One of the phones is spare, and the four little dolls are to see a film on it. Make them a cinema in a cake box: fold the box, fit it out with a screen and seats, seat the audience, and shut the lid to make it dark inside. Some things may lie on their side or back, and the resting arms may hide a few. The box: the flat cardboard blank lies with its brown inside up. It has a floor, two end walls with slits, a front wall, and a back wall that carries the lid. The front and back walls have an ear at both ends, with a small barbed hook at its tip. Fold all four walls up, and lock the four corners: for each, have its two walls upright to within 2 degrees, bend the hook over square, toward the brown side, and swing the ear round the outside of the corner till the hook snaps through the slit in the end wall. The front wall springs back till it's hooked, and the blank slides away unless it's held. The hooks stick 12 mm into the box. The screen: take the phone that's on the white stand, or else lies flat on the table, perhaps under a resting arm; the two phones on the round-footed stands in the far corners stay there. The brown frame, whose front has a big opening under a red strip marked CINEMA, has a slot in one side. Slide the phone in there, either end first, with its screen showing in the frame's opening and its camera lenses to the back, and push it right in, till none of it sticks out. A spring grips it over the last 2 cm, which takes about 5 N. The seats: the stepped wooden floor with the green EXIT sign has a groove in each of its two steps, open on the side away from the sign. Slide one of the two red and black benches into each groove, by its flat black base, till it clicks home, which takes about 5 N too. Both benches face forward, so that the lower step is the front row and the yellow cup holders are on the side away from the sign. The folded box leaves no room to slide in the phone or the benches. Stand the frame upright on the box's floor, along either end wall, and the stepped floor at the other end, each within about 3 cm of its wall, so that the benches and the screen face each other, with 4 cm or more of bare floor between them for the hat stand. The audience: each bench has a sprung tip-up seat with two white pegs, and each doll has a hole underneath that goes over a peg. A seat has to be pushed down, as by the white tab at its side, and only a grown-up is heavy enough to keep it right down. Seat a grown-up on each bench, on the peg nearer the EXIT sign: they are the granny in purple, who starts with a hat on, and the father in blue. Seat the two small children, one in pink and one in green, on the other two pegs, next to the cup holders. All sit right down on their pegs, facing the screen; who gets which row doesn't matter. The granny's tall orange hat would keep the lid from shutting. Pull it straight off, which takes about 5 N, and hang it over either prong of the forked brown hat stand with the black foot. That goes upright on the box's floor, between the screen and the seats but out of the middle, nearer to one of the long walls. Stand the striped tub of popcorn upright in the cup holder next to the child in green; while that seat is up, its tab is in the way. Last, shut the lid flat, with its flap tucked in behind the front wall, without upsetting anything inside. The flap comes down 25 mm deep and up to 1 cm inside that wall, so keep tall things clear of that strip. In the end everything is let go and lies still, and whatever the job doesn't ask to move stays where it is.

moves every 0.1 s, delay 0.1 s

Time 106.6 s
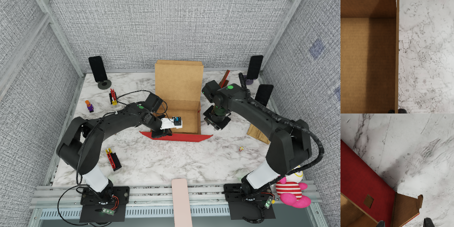C556 R544683357497600506572506430031 L497693352560580499494503400002

R508508486493501497500 L497505495497500502498
R508508486493501497500 L497505495497500502498
R507508487494501497500 L497505494497500502498
R506507488494501497500 L497505494497500502498
R504504492496500498500 L497505494497500502498
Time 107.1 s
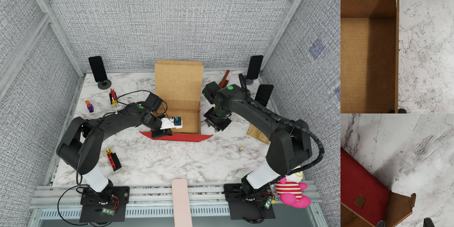C556 R545684354499600502571502429031 L497693352560580499494503400002

R502502496 L497505494497500502498
R501501498 L497505495497500502498
L497505495497500502498
L497505494497500502498
L497505494497500502498
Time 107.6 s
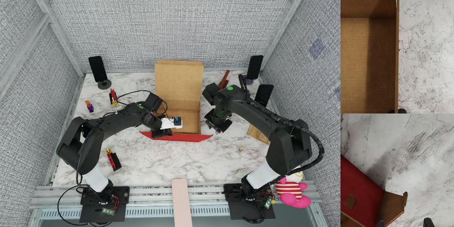C556 R546684353500600500571500429031 L497693352560580499494503400002

L497505494497500502498
R498511499 L497505494497500502498
R497520497 L497505494497500502498
R497528498 L497505494497500502498
R495528504 L497505494497500502498
R492522508504500502500 L497505494497500502498
R491516509504500502500 L497505494497500502498
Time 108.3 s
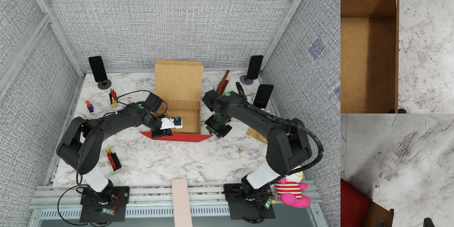C556 R547693350501600497571497429031 L497693352560580499494503400002

R491510509504500502500 L497505494497500502498
R493506507 L497505494497500502498
R494504506502501501476 L497505495497500502498
R495503504501500500476 L497505495497500502498
R496503504501500500488 L497505494497500502498
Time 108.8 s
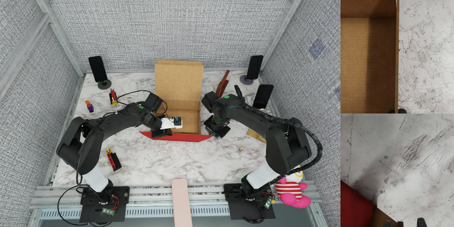C556 R546695351500600500570500429013 L497693352560580499494503400002

R496503502 L497505494497500502498
R497503503 L497505494497500502498
R497501503 L497505494497500502498
R497500507501493500500 L497505494497500502498
R497499512501486500500 L497505494497500502498
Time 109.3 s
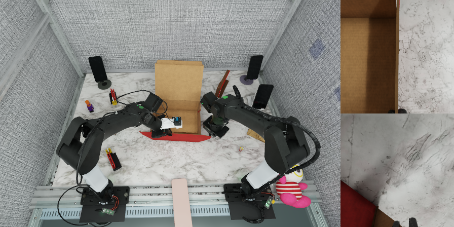C556 R545696352500600499571499429006 L497693352560580499494503400002

R496498515501479500500 L497505494497500502498
R495495518502475501500 L497505495497500502498
R493495517502473502500 L497505494497500502498
R492495518502472502500 L497505494497500502498
R490495518503472502500 L497505494497500502498
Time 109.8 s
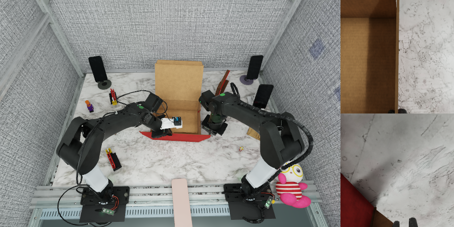C556 R545697354502600497587497450006 L497693352560580499494503400002

R488495518503472502500 L497505494497500502498
R487495517502472503500 L497505494497500502498
R486495517502472503500 L497505494497500502498
R485495515502471503500 L497505494497500502498
R485495513502471503500 L497505494497500502498
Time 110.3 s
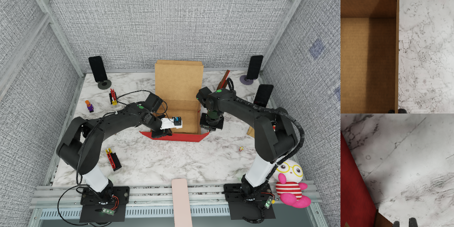C556 R543697359503600498598497479006 L497693352560580499494503400002

R484494512502471503500 L497505494497500502498
R483494511501471503500 L497505495497500502498
R485493508501471502500 L497505495497500502498
R488493504501471502500 L497505494497500502498
R492493501501471502500 L497505494497500502498
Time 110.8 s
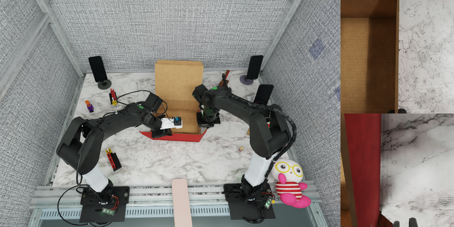C556 R539697363502600500599498511006 L497693352560580499494503400002

R494492501501471503500 L497505494497500502498
R496493500501471503500 L497505494497500502498
R497493500501471503500 L497505494497500502498
R498494498501471502500 L497505494497500502498
R499494497501471502500 L497505494497500502498
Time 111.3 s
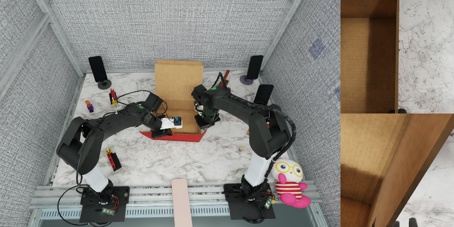C556 R539697362502600499592498539006 L497693352560580499494503400002

R500494495501471502500 L497505494497500502498
R500495493501470502500 L497505494497500502498
R500494491501470502500 L497505494497500502498
R499493491501470503500 L497505494497500502498
R498493493501478503500 L497505495497500502498
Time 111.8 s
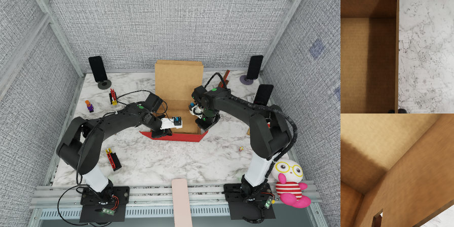C556 R540698361502600500575498566006 L497693352560580499494503400002

R498493494500485503500 L497505494497500502498
R498494495500490502500 L497505494497500502498
R498494495500493502500 L497505494497500502498
R499494495500494502507 L497505494497500502498
R499494495500494502507 L497505494497500502498
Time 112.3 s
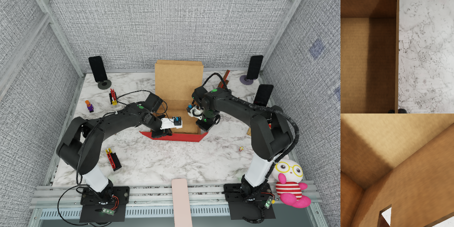C556 R540697361502600501567499574007 L497693352560580499494503400002

R498494495500496502505 L497505494497500502498
R498496496 L497505494497500502498
R499498498 L497505494497500502498
L497505494497500502498
R500490499 L497505494497500502498
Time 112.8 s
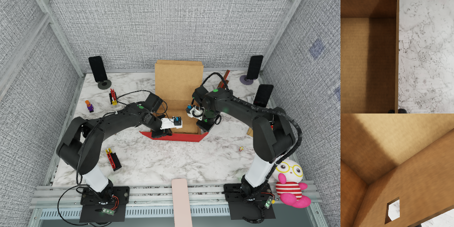C556 R539696360500600501563499578012 L497693352560580499494503400002

R500481499 L497505494497500502498
R500473500 L497505494497500502498
R500466502 L497505494497500502498
R501465503 L497505494497500502498
R503466502 L497505494497500502498
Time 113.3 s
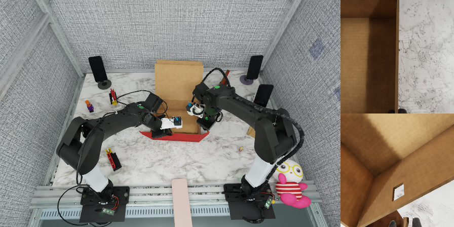C556 R539689360499600500563501578012 L497693352560580499494503400002

R503476501 L497505494497500502498
R504486501 L497505494497500502498
R504493501 L497505494497500502498
R503495503 L497505494497500502498
R501495505 L497505494497500502498
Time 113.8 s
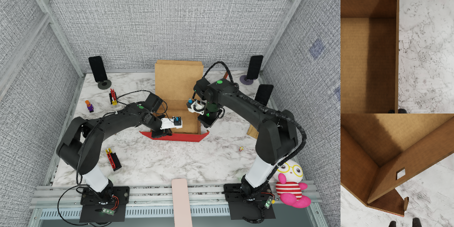C556 R539684359499600499563501578012 L497693352560580499494503400002

R501495506 L497505494497500502498
R501495506 L497505494497500502498
R501496505 L497505494497500502498
R502498503 L497505494497500502498
R502500502 L497505494497500502498
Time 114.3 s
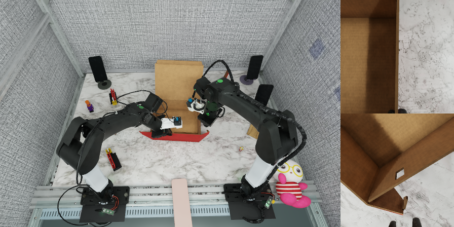C556 R539682359499600500563501578012 L497693352560580499494503400002

R502500502 L497505494497500502498
L497505494497500502498
L497505494497500502498
L497505494497500502498
L497505494497500502498
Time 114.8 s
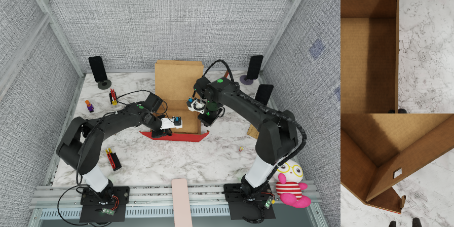C556 R539682360500600501563500578012 L497693352560580499494503400002

L497505494497500502498
R499500499500508500540 L497505494497500502498
R498500497499515500540 L497505494497500502498
R497500496499521500530 L497505494497500502498
R497500495499525500511 L497505494497500502498
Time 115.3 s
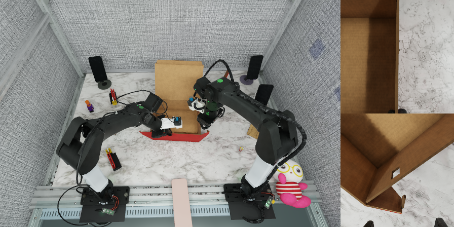C556 R539682360500600501571500570055 L497693352560580499494503400002

R496500494500526501506 L497505494497500502498
R496500494500527501500 L497505494497500502498
R497500493500527501500 L497505494497500502498
R497500493500527501500 L497505494497500502498
R497501492499527501500 L497505494497500502498
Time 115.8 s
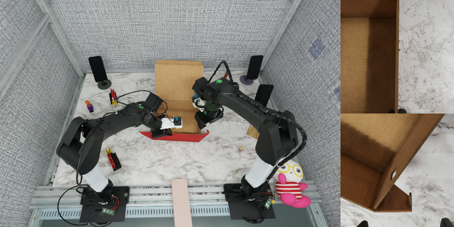C556 R538682359500600501588500547061 L497693352560580499494503400002

R497502492499527500500 L497505494497500502498
R498502491499527500500 L497505494497500502498
R498502490499527500500 L497505494497500502498
R498502490498527501500 L497505494497500502498
R499503490498527500500 L497505494497500502498
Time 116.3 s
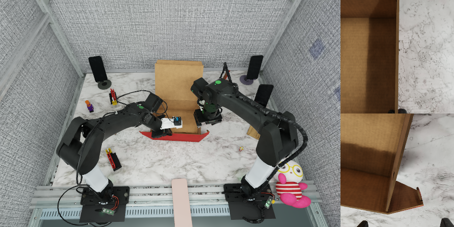C556 R536681357499600502599500516061 L497693352560580499494503400002

R499504490498527500500 L497505494497500502498
R499504489498527500500 L497505494497500502498
R499504489498527500500 L497505494497500502498
R500503489498528500500 L497505494497500502498
R499503489498528500500 L497505494497500502498
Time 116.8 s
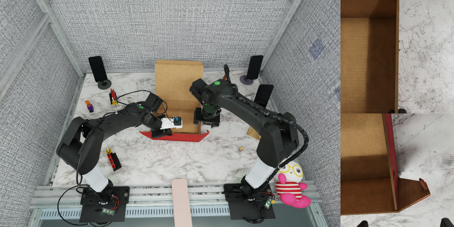C556 R534680356499600502598501480061 L497693352560580499494503400002

R500504488498528500500 L497505494497500502498
R500504488498527500500 L497505494497500502498
R500504488498527500500 L497505494497500502498
R500504491498520500500 L497505494497500502498
R501505492498512499500 L497505494497500502498
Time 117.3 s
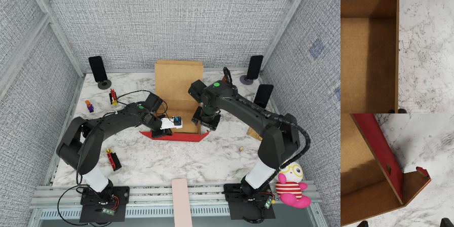C556 R533680354499600502588502453061 L497693352560580499494503400002

R502506493498506499500 L497505494497500502498
R502506493498502499500 L497505494497500502498
R502506493 L497505494497500502498
R502505493 L497505494497500502498
R501504495 L497505494497500502498
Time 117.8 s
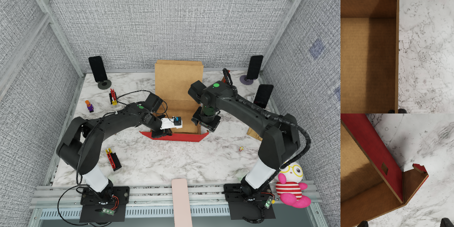C556 R533681353500600501584501446061 L497693352560580499494503400002

R500502497 L497505494497500502498
R500500499 L497505494497500502498
L497505494497500502498
L497505494497500502498
L497505494497500502498
L497505494497500502498
R499508501 L497505494497500502498
R499517501 L497505494497500502498
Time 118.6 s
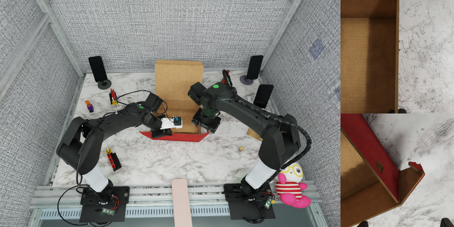C556 R534681352500600500584500446061 L497693352560580499494503400002

R499524501 L497505494497500502498
R498525503 L497505494497500502498
R496524505 L497505494497500502498
R495522506 L497505494497500502498
R495519506 L497505494497500502498
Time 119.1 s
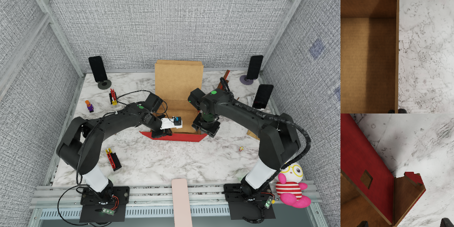C556 R535690351501600499584499446061 L497693352560580499494503400002

R495512505 L497505494497500502498
R496508505 L497505494497500502498
R497506503 L497505494497500502498
R498506502 L497505494497500502498
R499506501 L497505494497500502498
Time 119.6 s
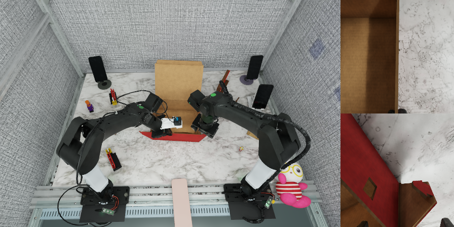C556 R534692352499600501584501446061 L497693352560580499494503400002

R499506501 L497505494497500502498
R499506501499500499494 L497505494497500502498
R498505502499500499494 L497505494497500502498
R498504502499500499489 L497505494497500502498
R497501503499500500492 L497505494497500502498
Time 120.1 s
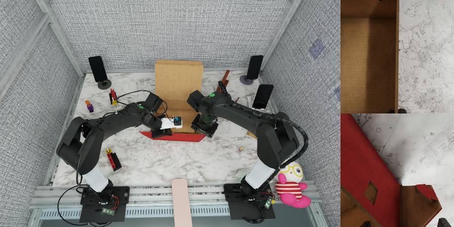C556 R533693353500600501584500446054 L497693352560580499494503400002

R496499505500499500490 L497505494497500502498
R495497506501498501494 L497505494497500502498
R495496508501495501491 L497505494497500502498
R495494509502492501493 L497505494497500502498
R495493510502489501491 L497505494497500502498
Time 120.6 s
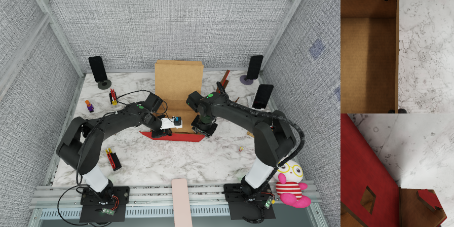C556 R533695353501600499585498447040 L497693352560580499494503400002

R496494509502488501494 L497505494497500502498
R495494511502486502491 L497505494497500502498
R495494512502486502494 L497505494497500502498
R494494512502485502491 L497505494497500502498
R495494512502484502494 L497505494497500502498
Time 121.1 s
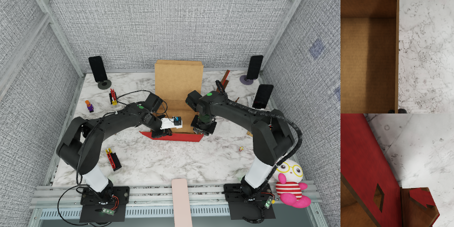C556 R533695353502600498592498460027 L497693352560580499495503400002

R495494511502484502492 L497505494497500502498
R495494511502483502494 L497505494497500502498
R495494510502484502492 L497505494497500502498
R496494510502484502495 L497505494497500502498
R496495509502485502494 L497505494497500502498
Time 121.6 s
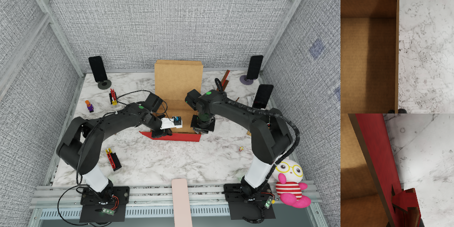C556 R533695355501600498598498479014 L497693352560580499495503400002

R496495509502486502500 L497505493497501502498
R496495508502488502500 L497505493497501502498
R496495508502489502500 L497505493497501502498
R496495507502491502500 L497505493497501502498
R496495507502494501500 L497505493497501502498
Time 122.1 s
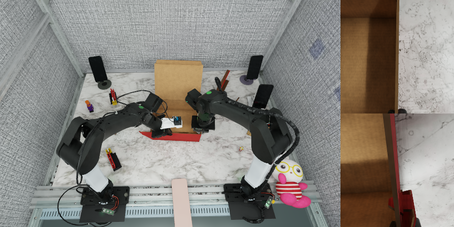C556 R533695355501600499600499491011 L497693352560580499495503400002

R497495507502496501489 L497505493497501502498
R497495507502497501489 L497505493497501502498
R498495507 L497505493497501502498
R497495507 L497505493497501502498
R497495507 L497505493497501502498
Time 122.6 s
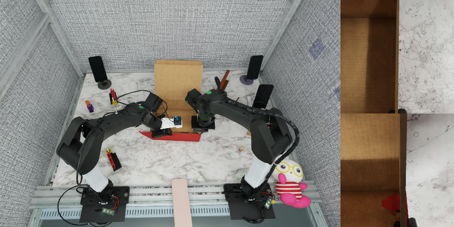C556 R533695355501600499600499496005 L497693352560580500495503400002

R498495506 L497505493497501502498
R499495504 L497505492497501503498
R499496503 L498505492497501503498
R499496503 L497505492497501503498
R499496503 L498505492497502503498
R499496502 L497505491497502503498
R499496502 L497505491497502503498
R499497502 L497506491497502503498
R499497502 L497506491497501503498
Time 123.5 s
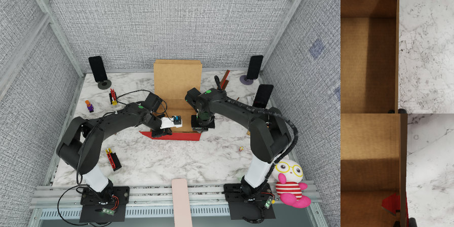C556 R533694356501600499600499496005 L497693353560580500496503400002

R498497501 L497506491497501503498
R498498501 L497506491497501503498
R498498501 L497506491497502503498
R499498501 L497506490497502503498
R499498501 L497506490497502503498
R499498501 L497506490497502503498
R499498501 L497506490497501503498
R498498501 L497506491497501503498
R499498501 L497506490497502503498
R499498501 L497506491497502503498
R499498501 L497506491497502503498
R498498501 L497506490497501503514
R499499501 L497506490497501503514
L498505490497502502511
R502505498 L505493489497504497500
R502507498498498499496 L507489489497504496500
R502506498 L506489489497504496500
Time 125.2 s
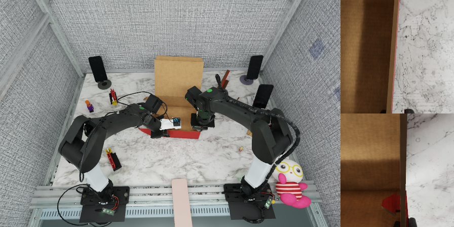C556 R532692357499600501600501494005 L495698354554584502498503400015

R503506498 L505477491497503496500
R503506499 L505464492498503496500
R503506500 L506454495500502496500
R505506501 L507447497501502495500
R505506501500501497496 L507458498502502495500
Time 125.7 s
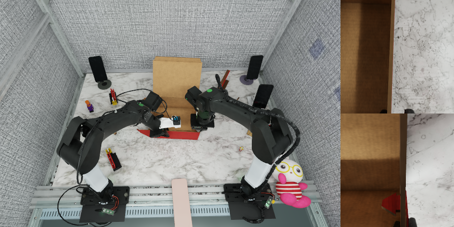C556 R531692356497600500600503496005 L494692352554584498498500400015

R506505500499501497496 L506472498501502495500
R505504499499501497496 L505485497501502496500
R503504496498500498496 L506487502503502496500
R500504493497498499496 L503487507500495498512
R499503493497498499496 L500488510497488500512
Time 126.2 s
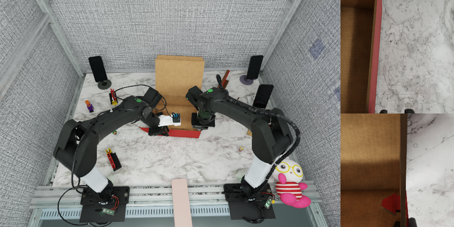C556 R532693358500600503600500493005 L494686349554584495497496400018

R499501494497498500496 L495489511493482502507
R499500495497498500496 L492492511491478504500
R499499495 L489494511490476505500
R499499496 L486496513490474507500
R498499498 L483497515491473508500
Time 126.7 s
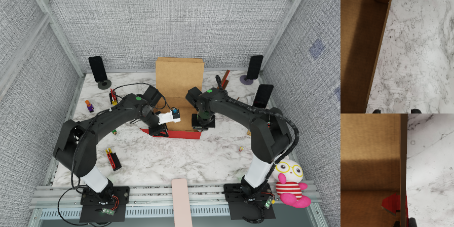C556 R533694357501600501600499493005 L492684348551586493516483403026

R498498499 L483497515491473508500
R498498500 L483498515492473508500
R498498501 L483499515492472509500
R498498501 L483500515492472509500
R498498502 L482500516492472509500
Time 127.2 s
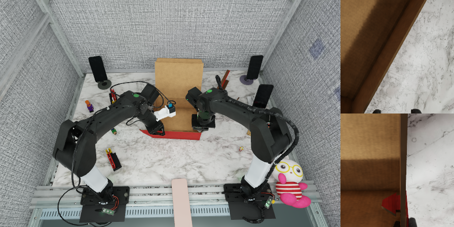C556 R533694357501600500600499495005 L487683349544590494545472415026

R498498502 L482500516492472509500
R498498502 L482502515492471509500
R499499502 L482503514492471510500
L481504513492471510500
L481504514493471510500
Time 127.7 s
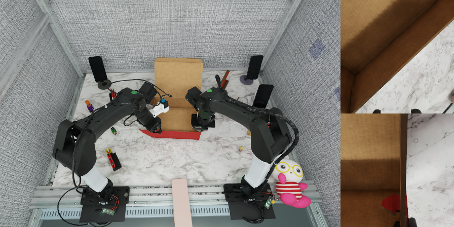C556 R532693357500600500600500495005 L483683351537593495571469437026

L481504515494471510500
L481504515494471510500
L481503515495470510500
L480503514495470511500
L479504513495470511500
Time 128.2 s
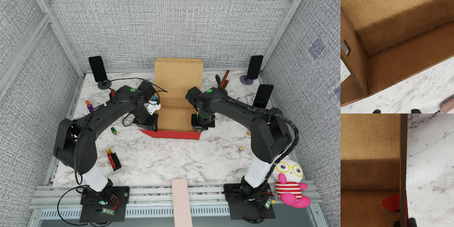C556 R532693357500600500600500495005 L477683352528596495591472469026

L479504514496470511500
L479504514496470511500
L479504514497470511500
L479503514497470511500
L479503513498469511500
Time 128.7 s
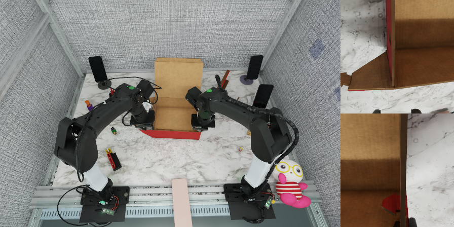C556 R532693357500600500600500495005 L473683354520598496598480498026

L478503513498469511500
L478504512499469511500
L477504512499469511500
L482503512500477510500
L483503511500479509500
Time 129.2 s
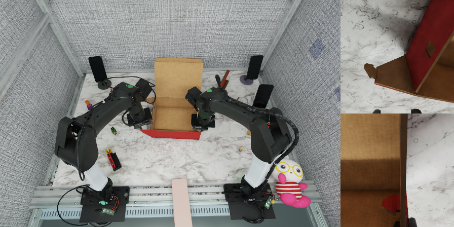C556 R532693357500600500600500495005 L468684355512599497594489531026

L483503511501480509500
L482503511501480509500
L482503511501479509500
L482503511501479509500
L482503511501479509500
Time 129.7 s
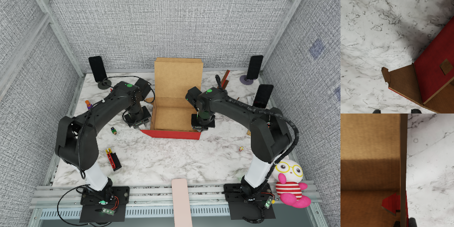C556 R532693357500600500600500495005 L465684357507600498585496552026

L484502510501484508500
L487502510501489507500
L489502509502493506500
L490502509502495506500
L491502508502496505500
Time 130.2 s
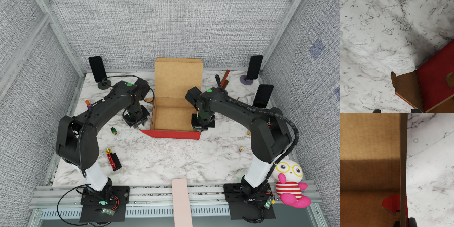C556 R532693357500600500600500495005 L464684357504600498579498561026

L491502508502497505500
L493502507501497504500
L495502505501498503500
L497501503
hold
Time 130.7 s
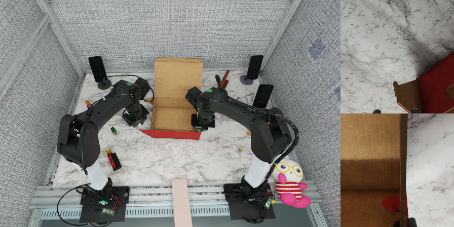C556 R532693357500600500600500495005 L462685359500600499577501564026

hold
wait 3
L503510499500502500500
L505519498
L505529497
L504534497
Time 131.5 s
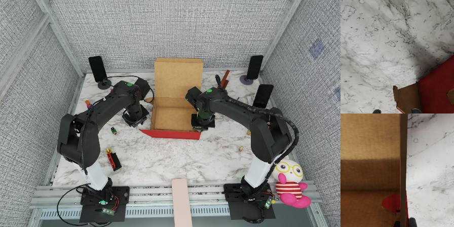C556 R532693357500600500600500495005 L461687360499600499577501564026

L504529499
L504522500
L504513500
L504509498
L503507497500502500480
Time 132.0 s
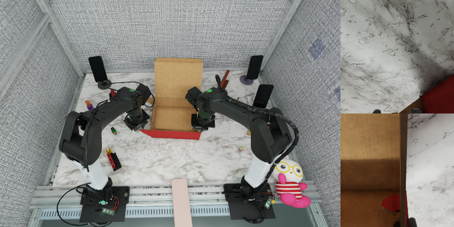C556 R532693357500600500600500495005 L462694360500600500577501564026

L502507495499502500480
L502506494498502500490
L502506494
L502505495
L502504496
